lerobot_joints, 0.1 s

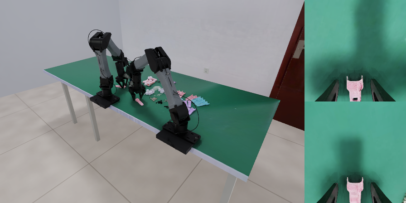R joints 76 128 96 -53 1 4, 113 123 19, 5 9 -99, 95 -31 1, 52. L joints 21 84 38 -46 9 90, 195 355 17, 3 -16 -99, -93 -36 3, 51. Camera -632 -665 618, 65 57 -50, 65 -76 -1
{"right_j1.pos": 75.7, "right_j2.pos": 127.9, "right_j3.pos": 96.4, "right_j4.pos": -52.9, "right_j5.pos": 1.1, "right_j6.pos": 4.0, "right_grip.pos": 56, "left_j1.pos": 20.9, "left_j2.pos": 84.2, "left_j3.pos": 38.4, "left_j4.pos": -46.2, "left_j5.pos": 9.0, "left_j6.pos": 89.6, "left_grip.pos": 55}

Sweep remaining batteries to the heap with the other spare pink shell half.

{"right_j1.pos": 75.7, "right_j2.pos": 127.6, "right_j3.pos": 96.7, "right_j4.pos": -53.1, "right_j5.pos": 1.1, "right_j6.pos": 4.0, "right_grip.pos": 56, "left_j1.pos": 21.0, "left_j2.pos": 83.4, "left_j3.pos": 39.1, "left_j4.pos": -47.0, "left_j5.pos": 10.0, "left_j6.pos": 90.1, "left_grip.pos": 56}
